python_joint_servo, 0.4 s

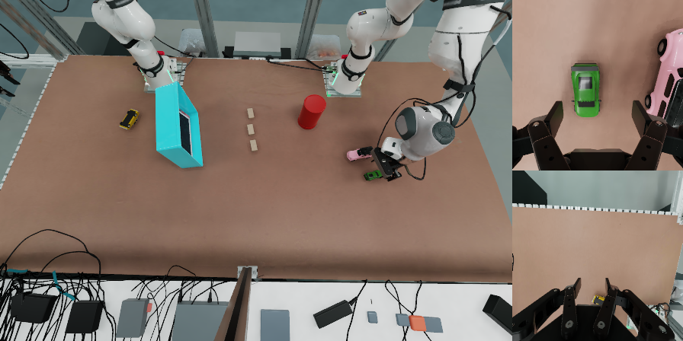R joints -20 -11 -31 -124 -5 115 40, 309 -921 301, 0 0 -100, -100 -2 0, 55. L joints 7 19 2 -130 1 149 79, 531 598 57, -1 1 -100, -96 -29 0, 80. Camera 840 28 931, -32 0 -95, -2 100 1
right.servo_j([-0.349, -0.184, -0.532, -2.170, -0.079, 2.007, 0.696])
right.gripper.move(0.055)
left.servo_j([0.114, 0.334, 0.032, -2.274, 0.022, 2.603, 1.380])
left.gripper.move(0.080)

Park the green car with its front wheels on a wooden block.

right.gripper.move(0.054)
left.servo_j([0.111, 0.380, 0.035, -2.225, -0.007, 2.608, 1.415])
left.gripper.move(0.079)
